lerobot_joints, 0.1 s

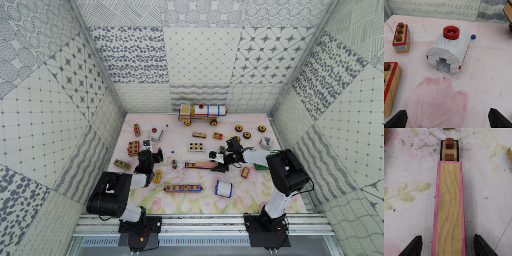R joints 20 103 52 -15 -41 -57, 297 -71 34, 4 73 -69, 100 -6 -1, 55. L joints -7 85 20 42 -11 -6, 375 293 77, 90 8 -43, 11 -99 4, 87. Camera -112 59 894, 63 -1 -78, -1 -100 0
{"right_j1.pos": 20.3, "right_j2.pos": 103.3, "right_j3.pos": 51.7, "right_j4.pos": -15.5, "right_j5.pos": -41.4, "right_j6.pos": -57.3, "right_grip.pos": 63, "left_j1.pos": -6.6, "left_j2.pos": 85.4, "left_j3.pos": 19.7, "left_j4.pos": 41.6, "left_j5.pos": -11.1, "left_j6.pos": -6.3, "left_grip.pos": 100}

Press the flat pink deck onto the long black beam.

{"right_j1.pos": 20.6, "right_j2.pos": 100.3, "right_j3.pos": 51.5, "right_j4.pos": -16.4, "right_j5.pos": -40.9, "right_j6.pos": -57.2, "right_grip.pos": 63, "left_j1.pos": -6.6, "left_j2.pos": 85.4, "left_j3.pos": 19.7, "left_j4.pos": 41.5, "left_j5.pos": -11.1, "left_j6.pos": -6.3, "left_grip.pos": 100}
